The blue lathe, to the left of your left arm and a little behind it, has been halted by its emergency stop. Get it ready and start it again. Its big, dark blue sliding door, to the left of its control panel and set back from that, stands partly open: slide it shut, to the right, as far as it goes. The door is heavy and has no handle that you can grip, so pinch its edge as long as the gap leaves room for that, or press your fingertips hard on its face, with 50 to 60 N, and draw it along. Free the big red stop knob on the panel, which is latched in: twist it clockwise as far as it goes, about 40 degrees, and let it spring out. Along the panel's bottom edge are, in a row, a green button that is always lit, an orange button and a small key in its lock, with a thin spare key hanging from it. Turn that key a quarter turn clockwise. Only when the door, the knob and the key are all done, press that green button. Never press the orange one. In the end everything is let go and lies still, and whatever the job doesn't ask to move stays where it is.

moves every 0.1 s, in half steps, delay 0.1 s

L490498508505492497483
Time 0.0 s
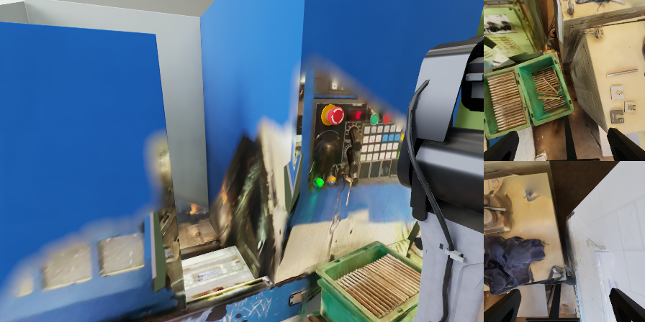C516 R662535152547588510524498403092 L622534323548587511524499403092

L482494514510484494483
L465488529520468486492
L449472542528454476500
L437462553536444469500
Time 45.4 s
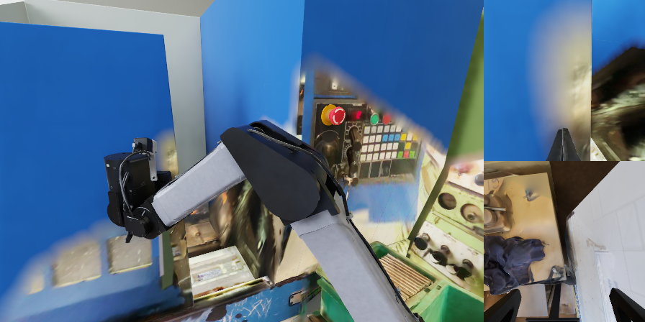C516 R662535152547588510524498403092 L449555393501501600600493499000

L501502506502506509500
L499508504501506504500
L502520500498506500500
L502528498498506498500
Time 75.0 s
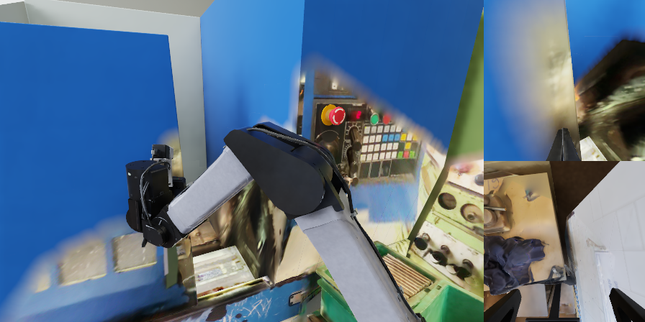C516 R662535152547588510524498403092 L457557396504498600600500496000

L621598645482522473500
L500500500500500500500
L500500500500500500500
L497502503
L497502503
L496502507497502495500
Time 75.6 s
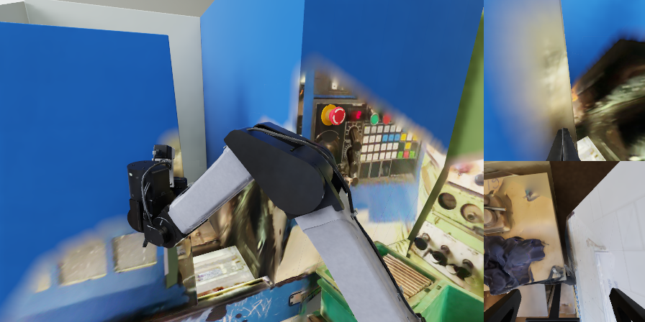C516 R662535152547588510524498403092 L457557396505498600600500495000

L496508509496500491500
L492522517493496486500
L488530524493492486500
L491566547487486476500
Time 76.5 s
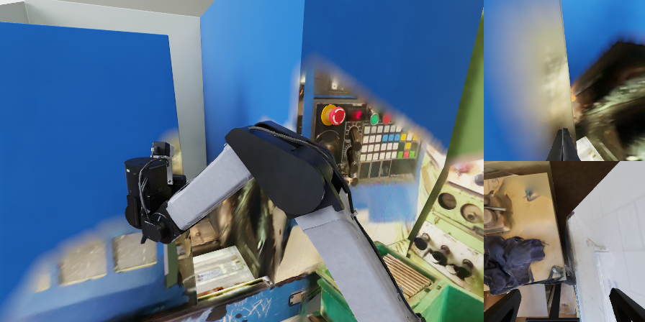C516 R662535152547588510524498403092 L457556397506499600600499494000

L594698661457498447500
L605700668456504449500
L609700669458510449500
L613700669458512449500
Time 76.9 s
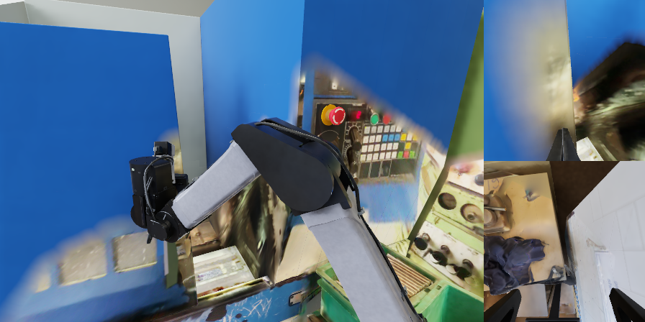C516 R662535152547588510524498403092 L457556397501500600600497499000

L613700669458514449500
L613700669458514449500
L614700668458512449500
L614700668458512451500
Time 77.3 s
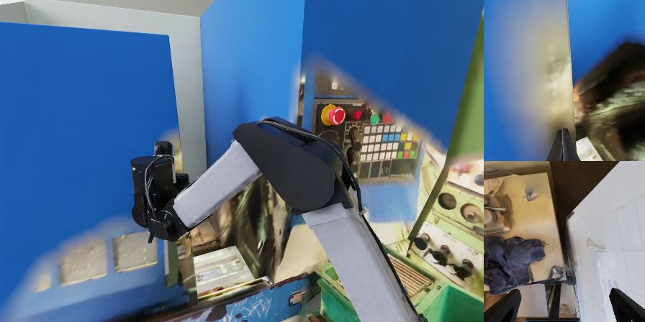C516 R662535152547588510524498403092 L458556397501500600600496499000

L614700668458512451500
L500500500500500500500
L500500500500500500500
L479482440503494503500
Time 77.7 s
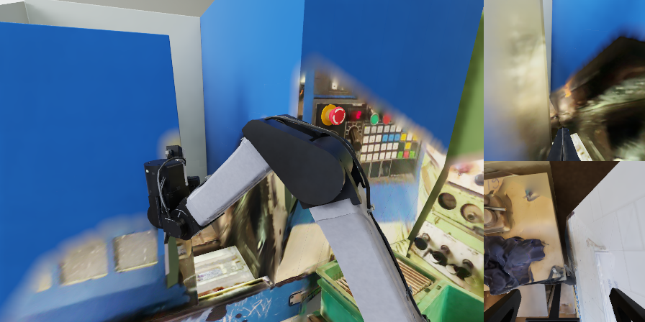C516 R662535152547588510524498403092 L465560400504504600599490497000

L466482433503490505500
L496484462
L513488480
L514488483
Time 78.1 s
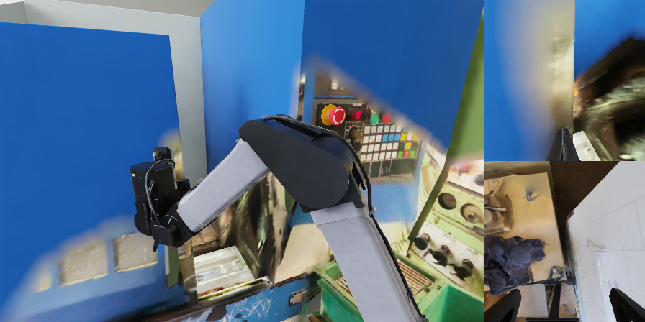C516 R662535152547588510524498403092 L458559393497504600599490503000

L516488483
L512488484
L507490487
L504496493
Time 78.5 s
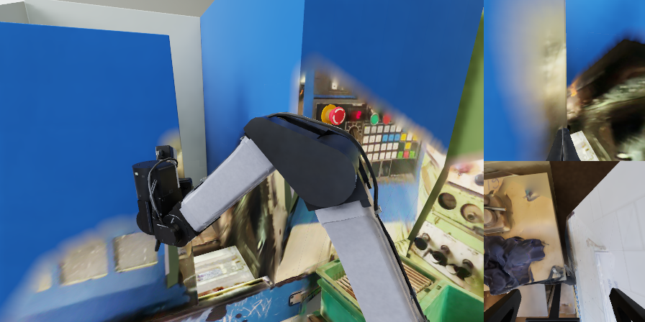C516 R662535152547588510524498403092 L460558392498503600600491502000

L503502495
L499504496
L497502495
L495500497
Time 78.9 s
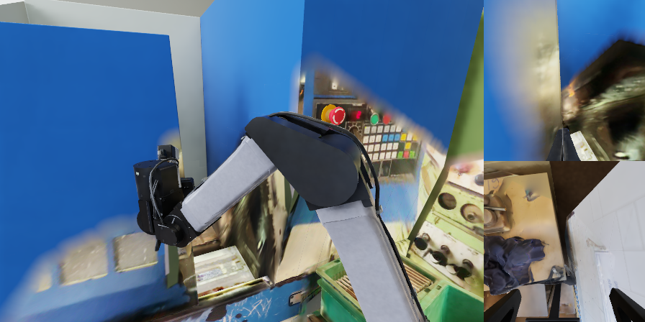C516 R662535152547588510524498403092 L462558392500503600600492500000

L497500497
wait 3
L485498505502502502500
L469496511503504505500
L458492515505506507500
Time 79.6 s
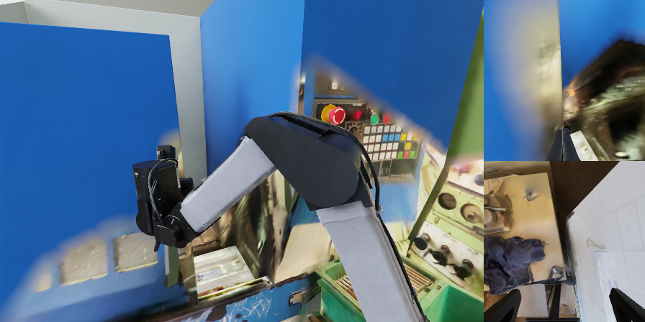C516 R662535152547588510524498403092 L461557392500502600600493500000

L448500521505508507500
L462526516502506500500
L476538513499504496500
L488538509497504493500
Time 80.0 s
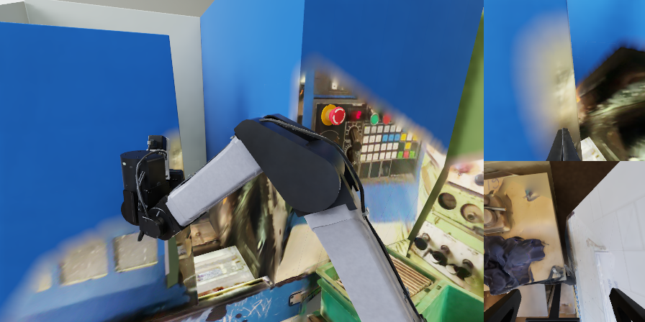C516 R662535152547588510524498403092 L456552393502498600600500498000

L488530509497502493500
L488532509497502493500
L486530509497502493500
L488528508497500493500
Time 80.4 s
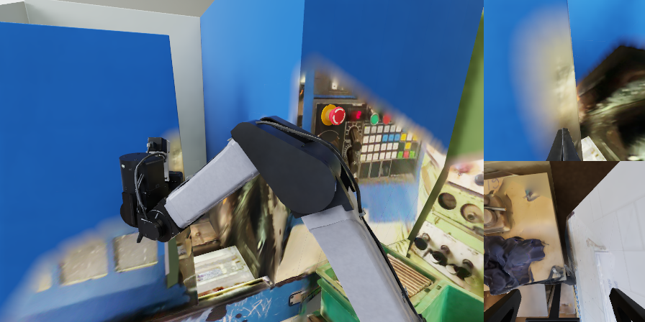C516 R662535152547588510524498403092 L455553393504499600600500496000

L493518505
L497506503
hold
hold
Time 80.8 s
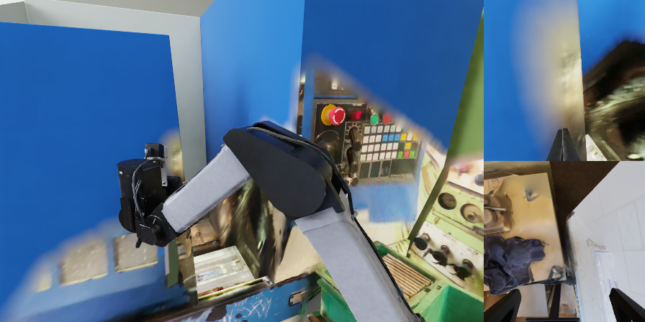C516 R662535152547588510524498403092 L454556394504499600600498496000

hold
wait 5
L500500502
L499500506500502500500
L496500509
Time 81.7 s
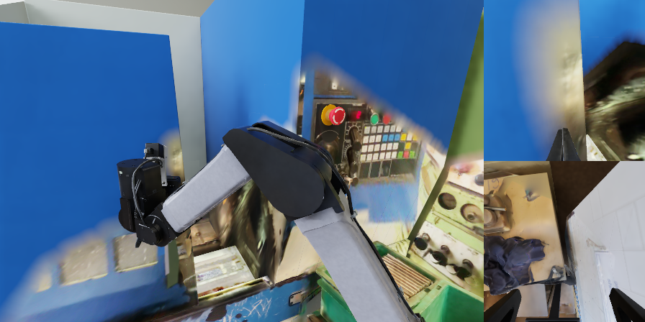C516 R662535152547588510524498403092 L454556394504499600600497496000

L495502511
L494510515497498495500
L493520521495496493500
L501540541493494486500
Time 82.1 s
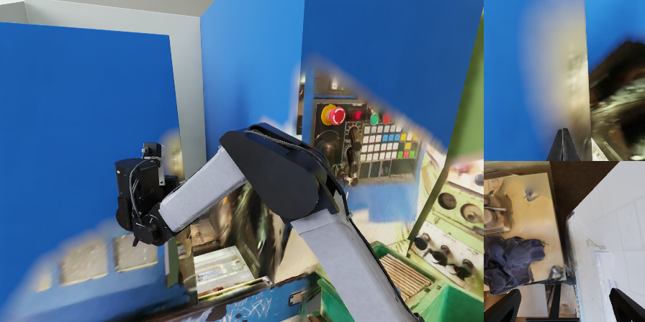C516 R662535152547588510524498403092 L453556395504499600600498496000

L509562561488490481500
L515578577485488476500
L524594594482488471500
L522592591482488473500
L523592589482488473500
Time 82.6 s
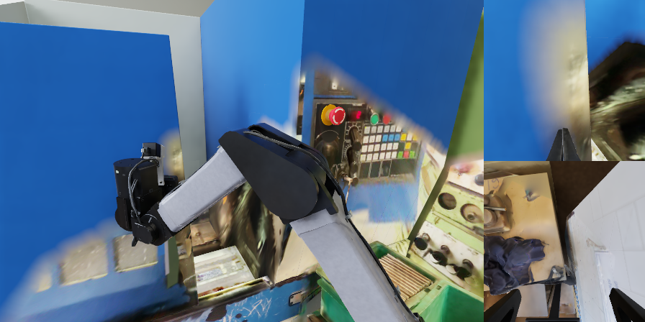C516 R662535152547588510524498403092 L453556395505499600600497495000

L522592591481488475500
L524592592481488475500
L524592592482488473500
L524592592482488473500
L526594592482488473500
L526594592482488473500
L546616615477488468500
L564640640472490463500
L586656655466494459500
L604670672463498457500
L616672676463502457500
L625676682463508457500
L628676683463512457500
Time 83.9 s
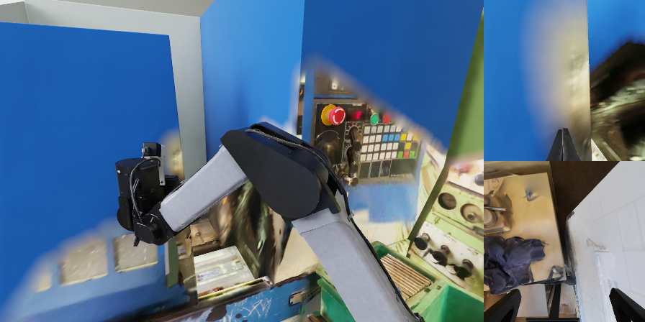C516 R662535152547588510524498403092 L453556395503499600600497497000

L632674684463514457500
L500500500500500500500
L500500500500500500500
L491492488
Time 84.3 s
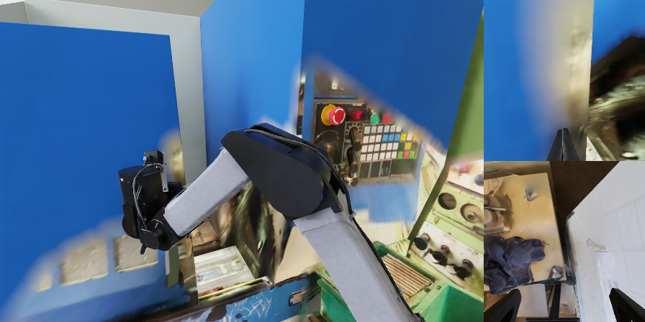C516 R662535152547588510524498403092 L454561394502503600599490498000

L492494490
L498478481503502507500
L505468470504504509500
L505456470505504513500
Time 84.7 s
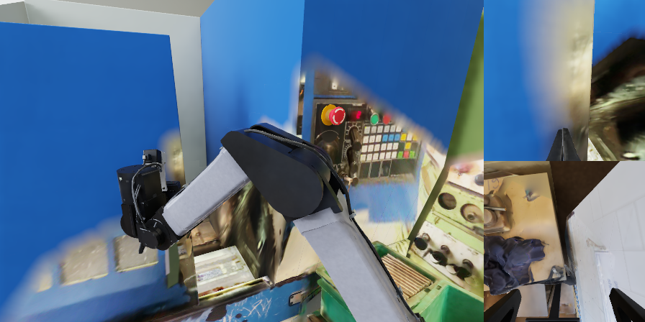C516 R662535152547588510524498403092 L454560394502502600600491498000

L505446477508506518500
L504448499508506518500
L500450516506506518500
L500456516507504516500
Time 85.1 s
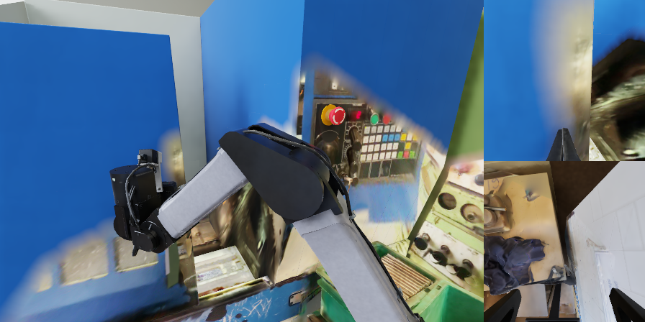C516 R662535152547588510524498403092 L452558392502501600600493498000

L502476509504502509500
L507496504
L507500504
L507500504
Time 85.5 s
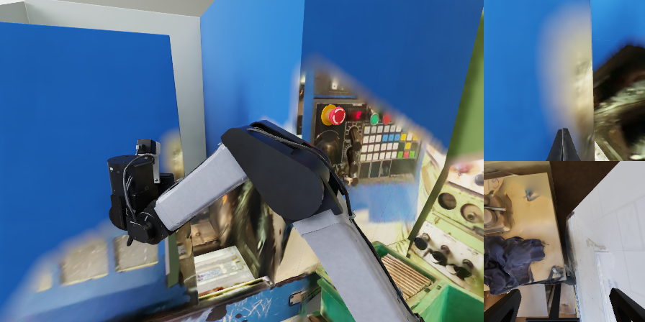C516 R662535152547588510524498403092 L451554392503499600600497497000

L507500504
L507500504
L507500504
L507500504
L506502501
L504502499
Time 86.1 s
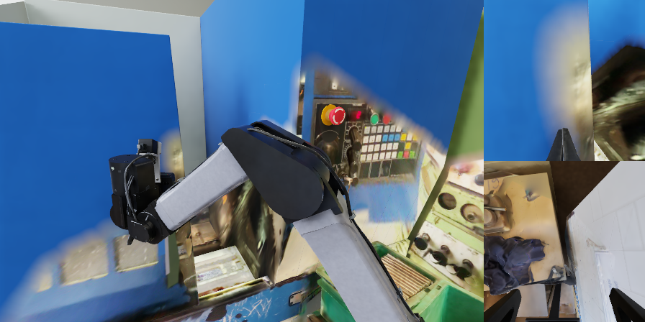C516 R662535152547588510524498403092 L451553393503499600600498497000

L502504498
L502504498
hold
hold
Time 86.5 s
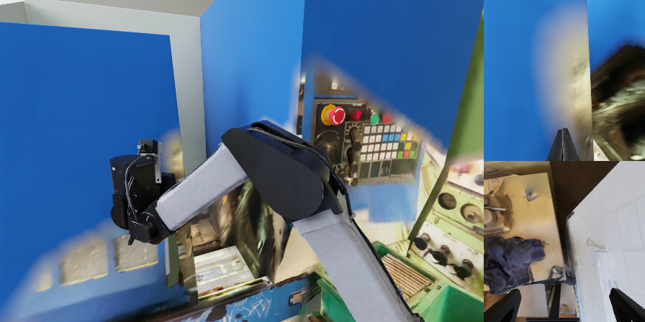C516 R662535152547588510524498403092 L452554393503499600600498497000

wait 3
L499498506
L495498511498502500500
L492498517498500500500
L489498520
L488498524498496498500
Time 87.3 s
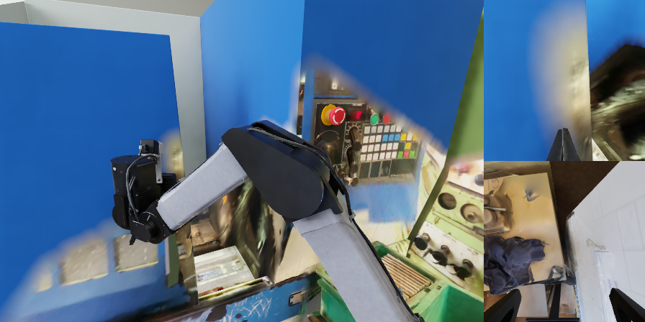C516 R662535152547588510524498403092 L452554394504499600600498496000

L490504526498494498500
L505530550494496490500
L518552576489498483500
L544582596483504474500
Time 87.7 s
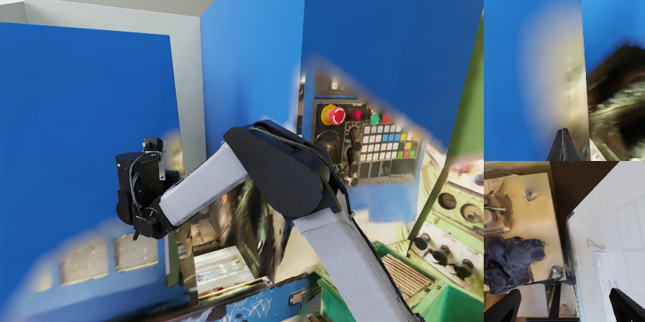C516 R662535152547588510524498403092 L453553396505499600600498495000

L569612620477508466500
L587616631475514466500
L607622641474520463500
L615622643474524463500
L500500500500500500500
L500500500500500500500
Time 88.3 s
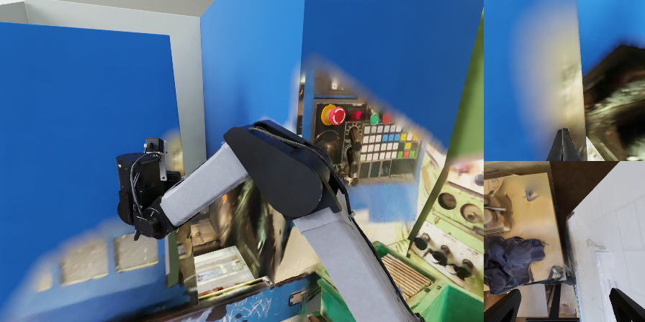C516 R662535152547588510524498403092 L455554396508499600600498492000

L489502502
L489504504
L499504487498496498500
L506506473498492498500
L510508474499490496500
L507486479502490502500
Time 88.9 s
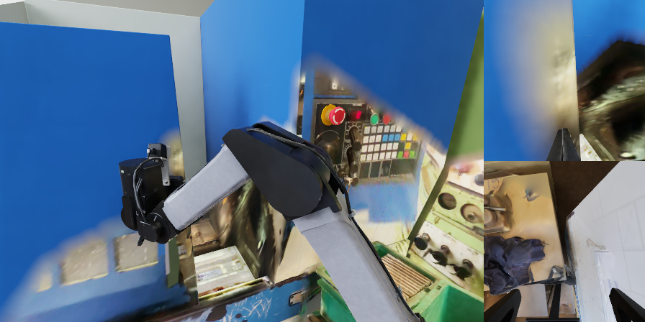C516 R662535152547588510524498403092 L457559396509501600599493491000

L496456501506490512500
L486446515507490514500
L485450513508492512500
L487450511508494512500
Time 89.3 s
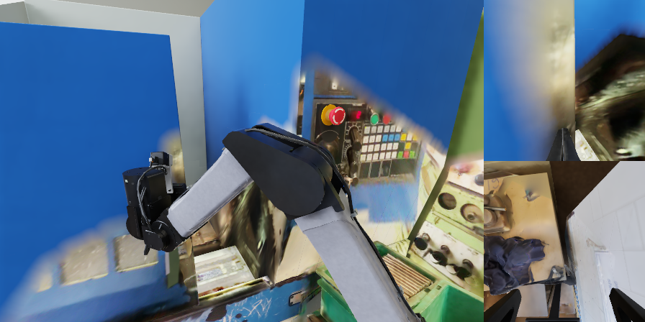C516 R662535152547588510524498403092 L458562395507502600599491494000

L488452508508494512500
L485454505506494512500
L487456503506494510500
L487458503504494509500
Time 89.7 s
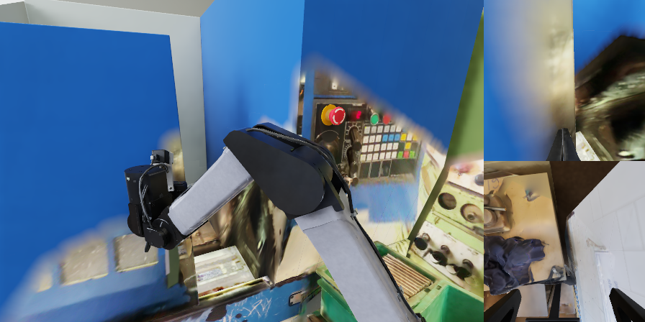C516 R662535152547588510524498403092 L458560396506502600600493494000

L489468502505494507500
L491474502503494505500
L496484501
L500490500
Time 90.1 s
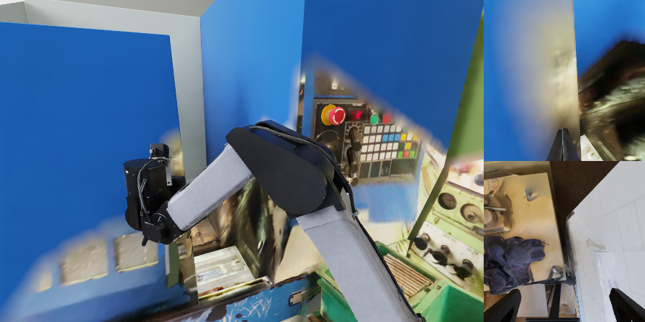C516 R662535152547588510524498403092 L456557396505500600600496495000

L500492500
L502496500
hold
L504500501
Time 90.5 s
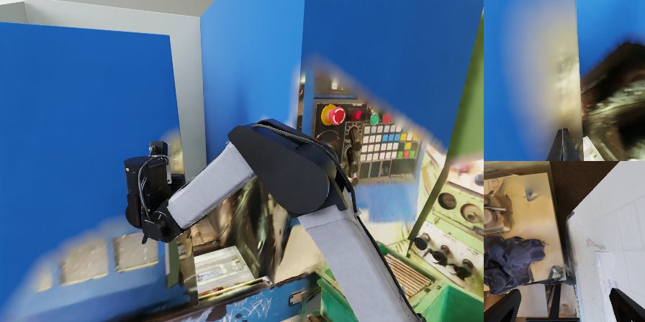C516 R662535152547588510524498403092 L456556396502500600600497498000

L506500501
L504502501
L504502501
L504502501
L504502501
L504502501
L504502501
L501502504500504500500
L500502508
L499504514
L498512518498498498500
L501548541493492486500
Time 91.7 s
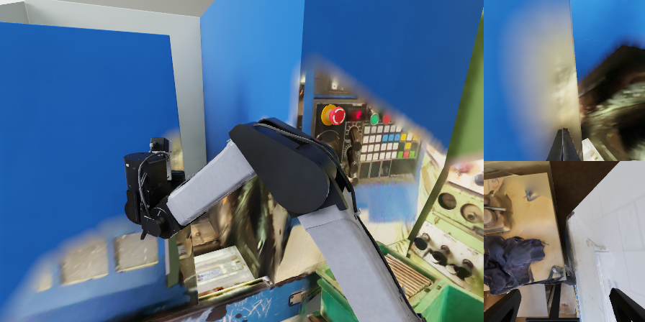C516 R662535152547588510524498403092 L456553397504499600600499496000

L504580564486488478500
L524618592478488468500
L547654617471490458500
L568666633467494457500
L589678648463500455500
L600684654461502454500
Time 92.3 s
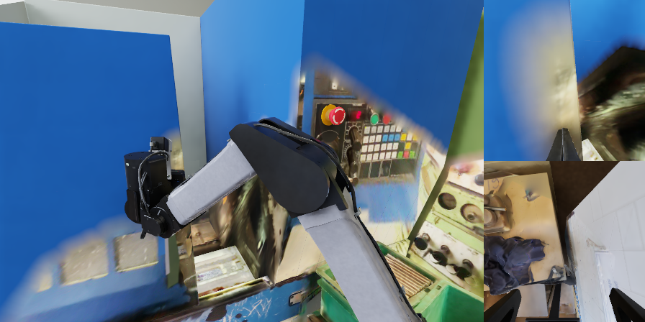C516 R662535152547588510524498403092 L456553397504499600600499496000

L613688661461508454500
L618688664461512454500
L500500500500500500500
L500500500500500500500
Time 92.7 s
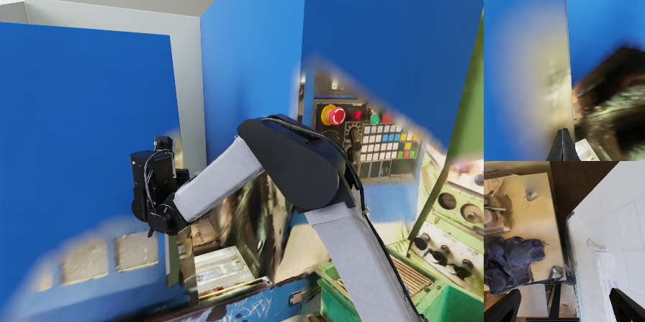C516 R662535152547588510524498403092 L459553398503500600600496497000

L483502494
L484504496
L484504496
L487512495
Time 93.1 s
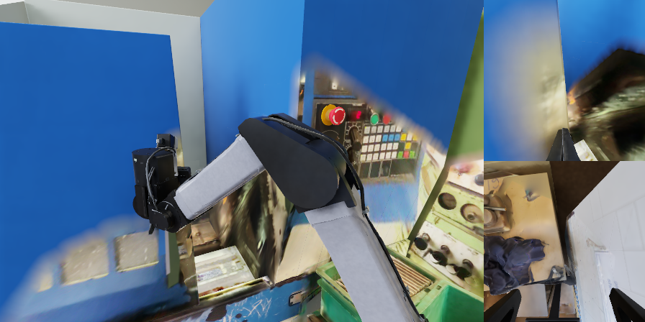C516 R662535152547588510524498403092 L459552399504499600600497496000

L487516493
L487518493
L488520483497502495500
L486524470497510497500
L490530455497520497500
L487536440497528497500
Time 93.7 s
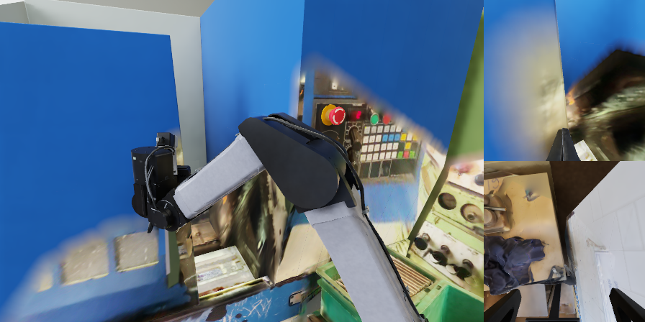C516 R662535152547588510524498403092 L460550398507499600600498493000

L476548453495526495500
L468558476494522492500
L469558501494516490500
L467556509494512488500
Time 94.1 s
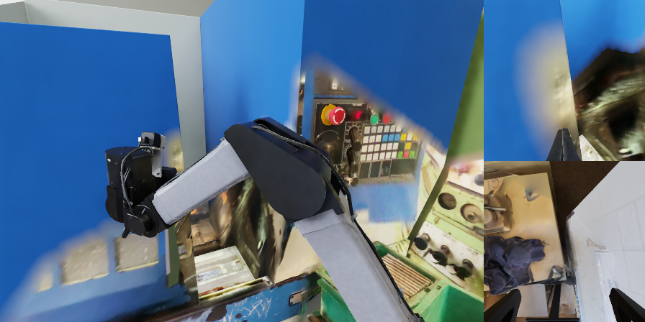C516 R662535152547588510524498403092 L455550392516498599599501484000

L476554507494508488500
L485552501494504488500
L493552496493504486500
L493550494493502486500
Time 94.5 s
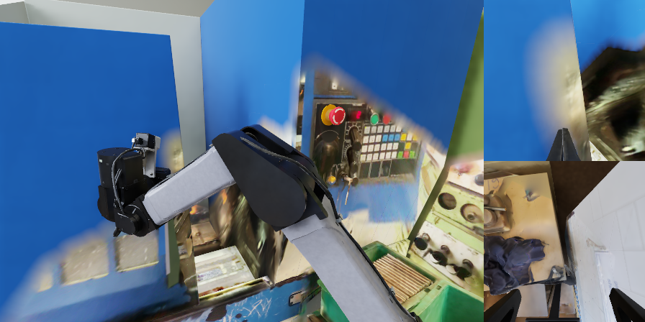C516 R662535152547588510524498403092 L452550394518498598598502482000

L491550494493502486500
L491548494494502488500
L493544496494502488500
L496532499495502493500
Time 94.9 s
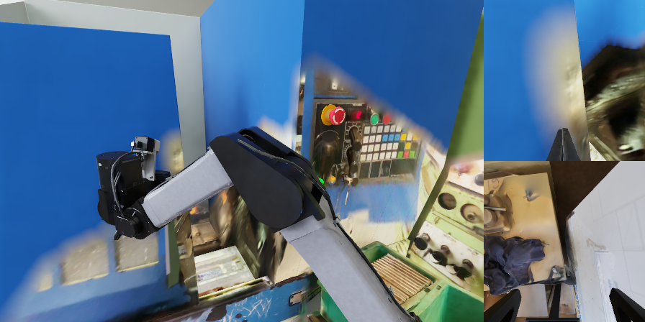C516 R662535152547588510524498403092 L452554394519499598598498481000

L498514498
hold
hold
L498498498
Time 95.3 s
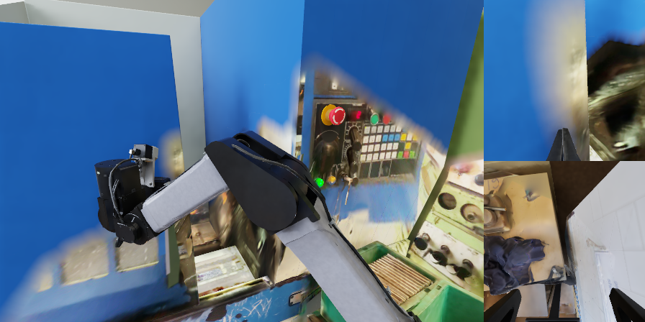C516 R662535152547588510524498403092 L452557394520500598598494480000

L498496498
L498496498
L498496498
L498496498
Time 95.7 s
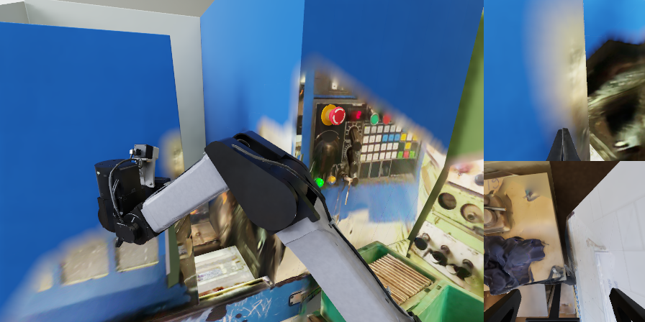C516 R662535152547588510524498403092 L452557394520500598598495480000

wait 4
L500498502502502500500
L499498504503504503500
L495498511505502503500
L492500517503498503500
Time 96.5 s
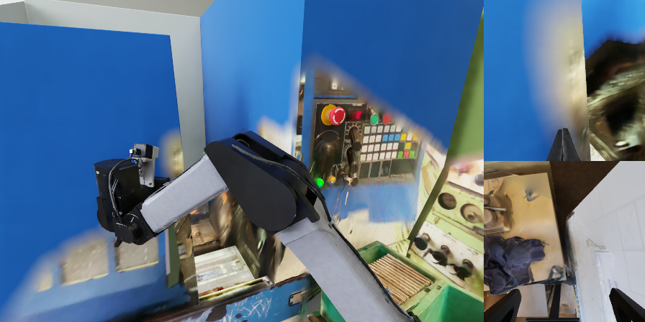C516 R662535152547588510524498403092 L452556394521500598598497479000

L494506527502494498500
L496508536501490496500
L505540569494482488500
L519572605488476479500
